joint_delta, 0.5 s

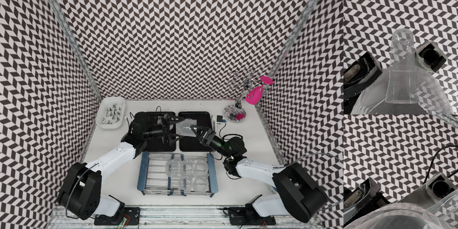R joints 30 82 29 69 -27 70, 300 -39 282, 51 83 24, 50 -6 -86, 74. L joints -26 82 50 26 52 -101, 303 14 278, 19 -98 -7, 31 -1 95, 91. Camera -112 52 887, 63 0 -78, 0 -100 0

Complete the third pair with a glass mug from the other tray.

R500500500498500500458 L500501502502496500441
